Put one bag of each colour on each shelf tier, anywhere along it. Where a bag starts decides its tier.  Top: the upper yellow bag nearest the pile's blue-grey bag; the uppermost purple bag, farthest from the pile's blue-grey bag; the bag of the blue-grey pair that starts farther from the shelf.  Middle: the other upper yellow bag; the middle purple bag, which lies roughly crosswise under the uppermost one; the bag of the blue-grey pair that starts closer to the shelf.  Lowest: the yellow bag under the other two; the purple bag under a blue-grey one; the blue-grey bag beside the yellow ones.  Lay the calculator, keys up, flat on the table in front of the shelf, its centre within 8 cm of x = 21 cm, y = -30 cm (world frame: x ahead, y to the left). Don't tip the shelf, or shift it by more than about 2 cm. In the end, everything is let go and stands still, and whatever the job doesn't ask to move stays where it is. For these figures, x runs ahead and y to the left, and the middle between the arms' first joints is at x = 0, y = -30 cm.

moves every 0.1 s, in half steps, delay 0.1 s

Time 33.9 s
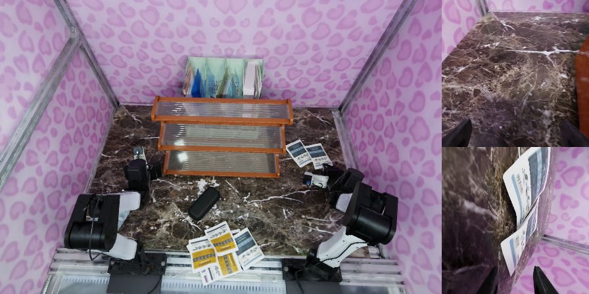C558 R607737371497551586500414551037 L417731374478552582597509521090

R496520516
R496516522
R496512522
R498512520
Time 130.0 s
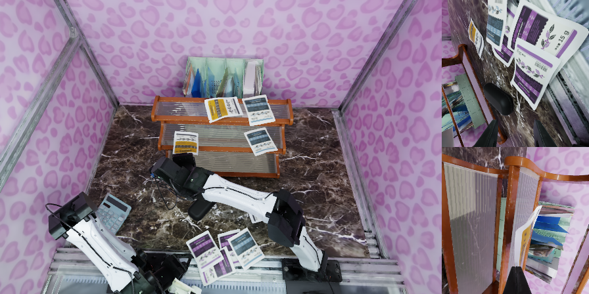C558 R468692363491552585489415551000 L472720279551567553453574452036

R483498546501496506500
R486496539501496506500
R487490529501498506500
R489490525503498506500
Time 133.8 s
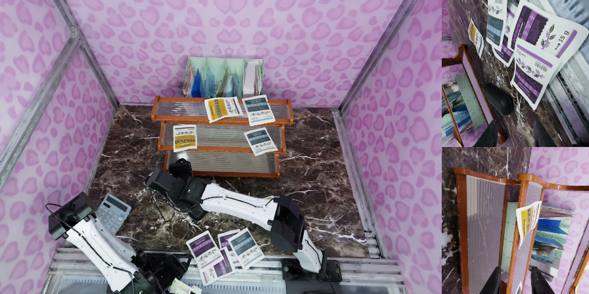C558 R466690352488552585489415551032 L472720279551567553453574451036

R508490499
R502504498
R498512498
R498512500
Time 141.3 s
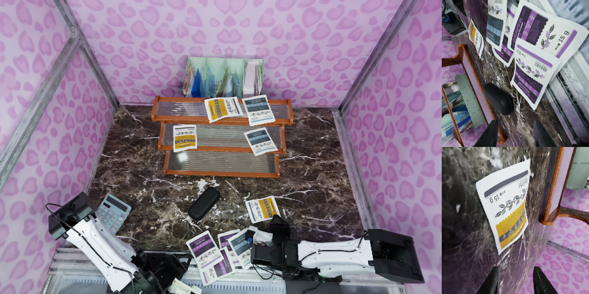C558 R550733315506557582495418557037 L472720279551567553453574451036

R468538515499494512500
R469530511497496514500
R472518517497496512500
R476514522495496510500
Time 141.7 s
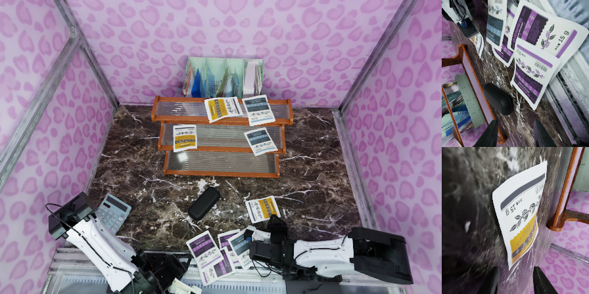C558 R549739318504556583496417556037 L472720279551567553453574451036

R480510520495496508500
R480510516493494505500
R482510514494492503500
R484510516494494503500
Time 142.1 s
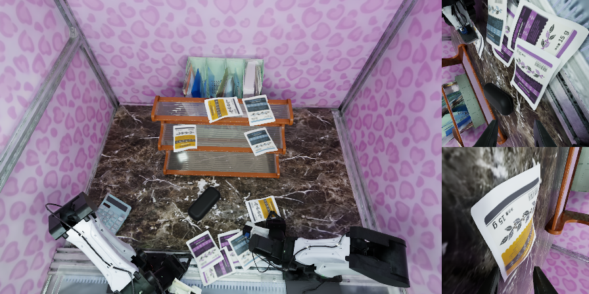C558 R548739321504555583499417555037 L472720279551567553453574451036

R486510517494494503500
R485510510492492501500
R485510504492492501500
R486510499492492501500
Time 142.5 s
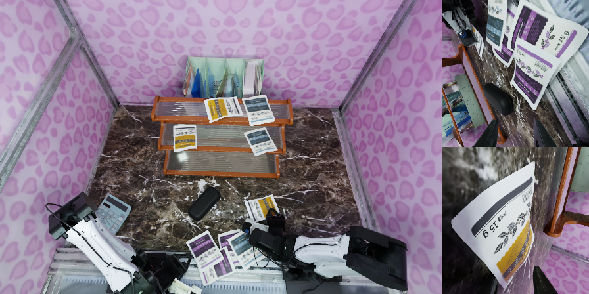C558 R548739323504555583499417555037 L472720279551567553453574451036

R488510499494494503500
R488510499494494503500
R488510499494496503500
R490510497494496503500
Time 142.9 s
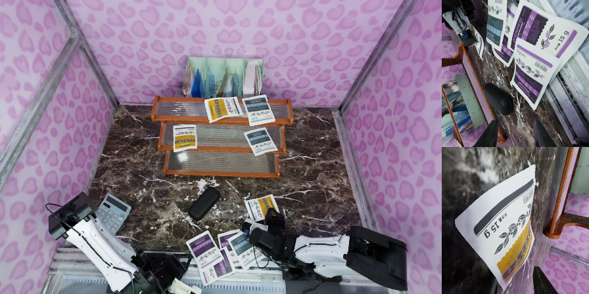C558 R547739324503555583498417555037 L472720279551567553453574451036

R492510497494496503500
R494508495494496501500
R497510494494498501500
R499508494494498499500
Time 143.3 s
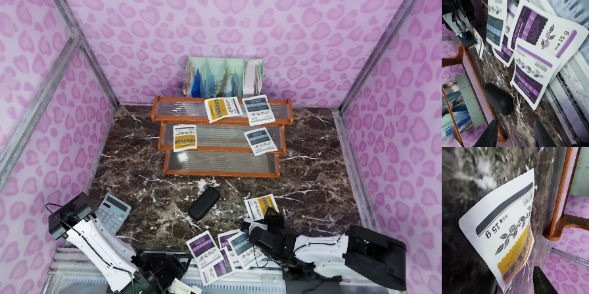C558 R546739324502555583499417555037 L472720279551567553453574451036

R499508494494498499500
R498504496494498499464
R498498498494498499464
R502482504500500500487
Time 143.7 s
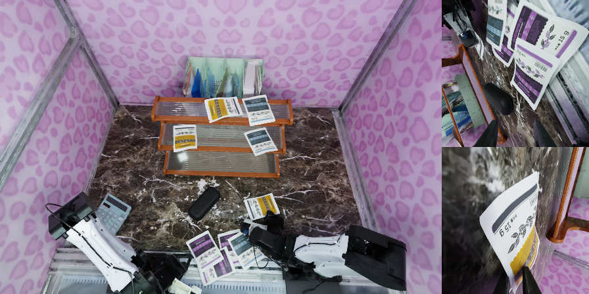C558 R546740324500557582499418557011 L472720279551567553453574451036

R504478502498500498494
R505448492500500496495
R501416486505500494495
R504390480509502495500
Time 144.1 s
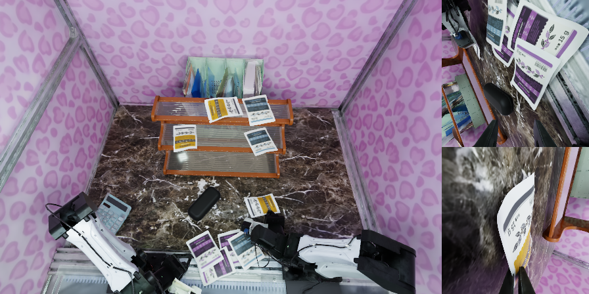C558 R545736323499558581499419558005 L472720279551567553453574451036

R510382479513506493496
R528418487513510489497
R534452498511512487497
R534474504511512489497
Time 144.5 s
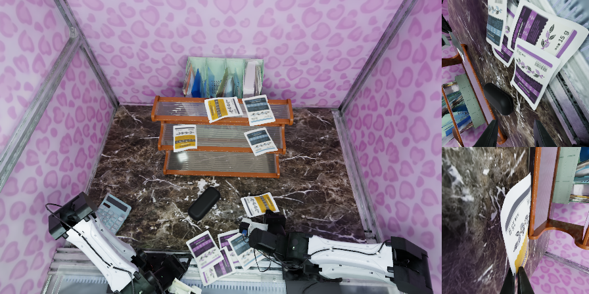C558 R543723319497558581498419558004 L472720279551567553453574451036

R519472508513510495498
R511468511516508500498
R505466511516506502498
R501470510516506504498
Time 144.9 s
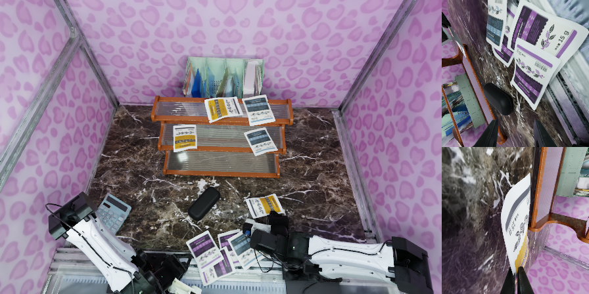C558 R546723319501558581496419558004 L472720279551567553453574451036

R499474508512504505498
R501484506508504503498
R502492504
hold
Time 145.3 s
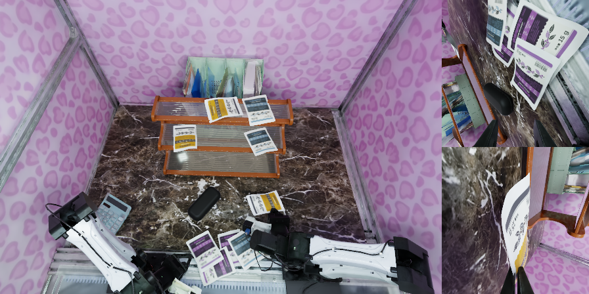C558 R546720320501554584498416554004 L472720279551567553453574451036

hold
hold
hold
R483500524500504500498
R468498551500510500498
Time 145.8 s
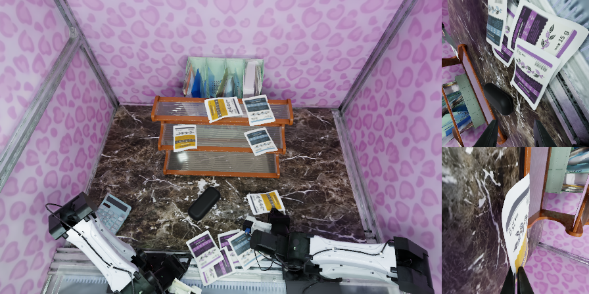C558 R546719321502553585499415553004 L472720279551567553453574451036

R454494570502514502498
R442496576502512502498
R436496576503510506498
R436492576503510508498
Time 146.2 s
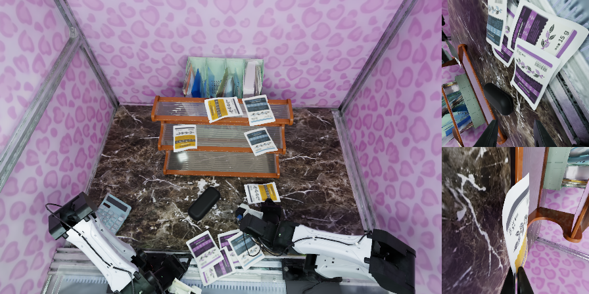C558 R541719332514552585501415552003 L472720279551567553453574451036

R445494581503510508498
R455500584501510506498
R466504577501506506498
R478510578
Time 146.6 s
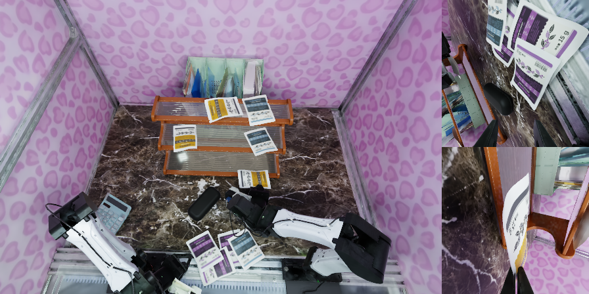C558 R534718346521550584507413549003 L472720279551567553453574451036

R489516581497496506498
R492514572498494504498
R488514575498490504498
R484514575499488506498
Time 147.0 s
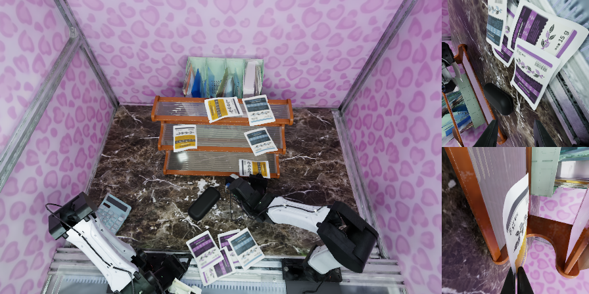C558 R536720355523550583508413549003 L472720279551567553453574451036

R486514575499490506498
R487516567499490506498
R482514554499488506498
R483516544499488506498
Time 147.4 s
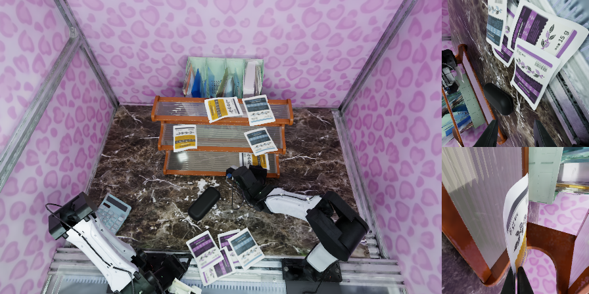C558 R537722366523550583508414550003 L472720279551567553453574451036

R486516537500490504498
R485512527500490504498
R486510523502492504498
R486512521501492506498
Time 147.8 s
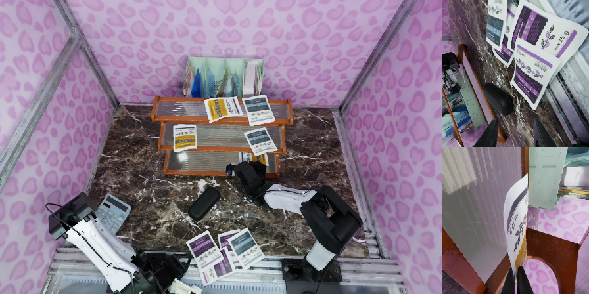C558 R536724370522550584507414550003 L472720279551567553453574451036

R490516521499494506498
R492518521499494506498
R490516523499494506498
R488514519500492504498
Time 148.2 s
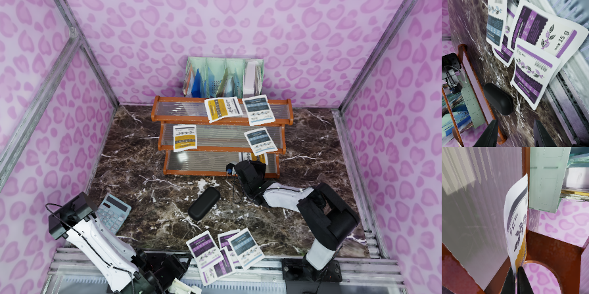C558 R537726372522551584508414550003 L472720279551567553453574451036

R488510515500492504498
R489506511500494504498
R489506509499494506498
R491506509500494504498
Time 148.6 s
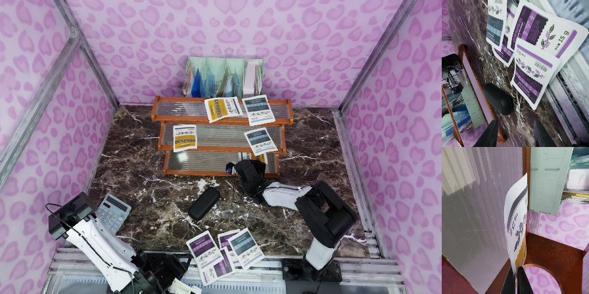C558 R536726373521550584508414550003 L472720279551567553453574451036

R491508507500494504498
R493508505
R494506503
R498504502
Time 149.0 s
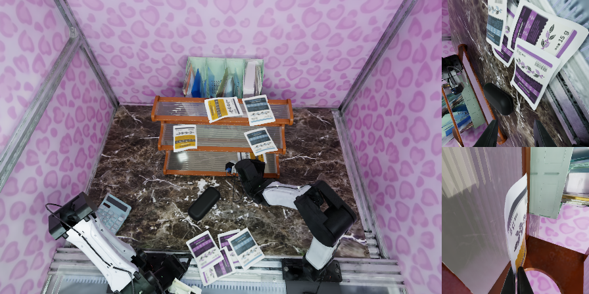C558 R535727374518551584508414550003 L472720279551567553453574451036

R500502500
hold
R502502496
R502502496
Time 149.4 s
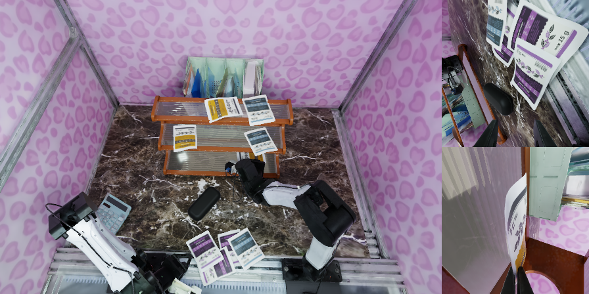C558 R535727375517551584508414550003 L472720279551567553453574451036

R502502496
R502502496
R502502496
R502502496
R502502498
R502502498
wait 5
R501516492500500500532
R499532488500500500532
R497526470500500500521
R493512457
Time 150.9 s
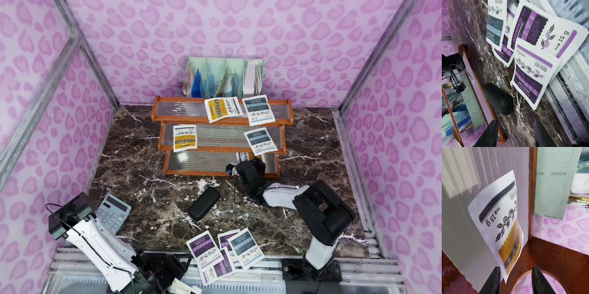C558 R536730373518552584507415551034 L472720279551567553453574451036

R484484440
R482462438507502507500
R489452449507506507500
R495446435506506505500
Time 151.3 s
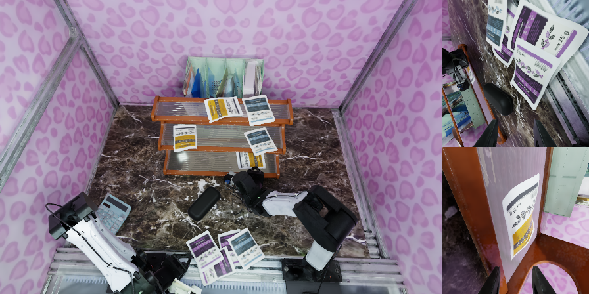C558 R533729363516552584506414551034 L472720279551567553453574451036

R499444415502506500500
R503458430
R510474461500508498500
R520498486498510496500
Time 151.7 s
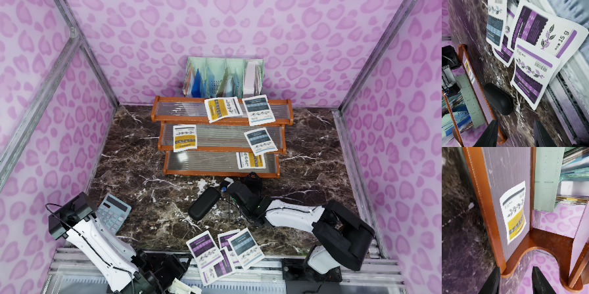C558 R530722353514550585508414550034 L472720279551567553453574451036

R517500494498508496500
R508496497
R504494498
R502492500
